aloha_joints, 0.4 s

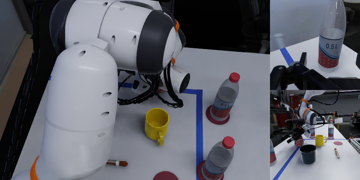R joints -11 35 -5 -120 102 109 26, 632 45 132, 53 80 -27, 83 -55 -1, 88. Camera -124 -132 938, 60 6 -80, 10 -99 0
[-0.185, 0.615, -0.096, -2.090, 1.772, 1.910, 0.454, 1.00]

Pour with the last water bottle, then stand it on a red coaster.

[-0.181, 0.705, -0.071, -1.983, 1.799, 1.904, 0.462, 1.00]
